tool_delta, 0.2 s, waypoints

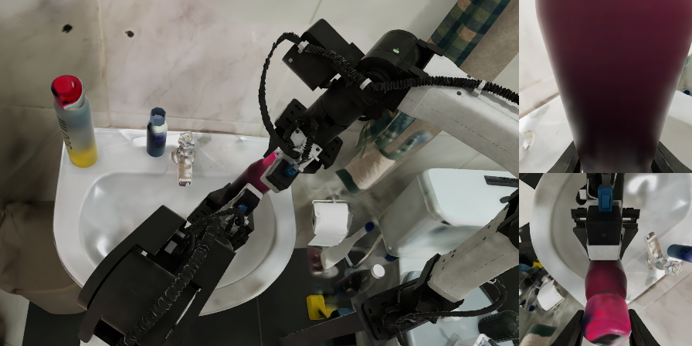R 174 529 323, -28 96 -7, -83 -20 51, 40. L 136 670 314, 48 20 86, 84 20 -51, 53. Camera 701, 23 85 47, 97 -26 0

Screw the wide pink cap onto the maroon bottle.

R497498512502498500460 L499499500500499500460
